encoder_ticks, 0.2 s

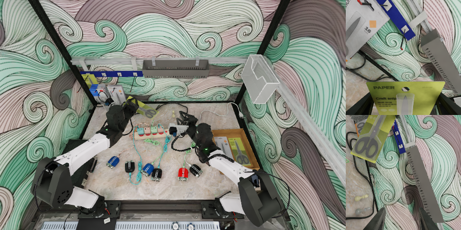R joints 25 77 40 38 -7 -70, 379 -98 286, 84 55 2, 17 -29 94, 46. L joints -22 86 60 16 -16 -54, 462 169 293, 98 -9 -17, 7 -63 77, 83. Camera -108 -69 883, 64 1 -77, 0 -100 -1
2335,2919,2501,2475,1964,1248,46,1793,3022,2727,2232,1861,1430,83

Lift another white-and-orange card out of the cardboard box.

2299,2843,2514,2278,1964,1307,46,1875,2988,2759,2213,1941,1538,78
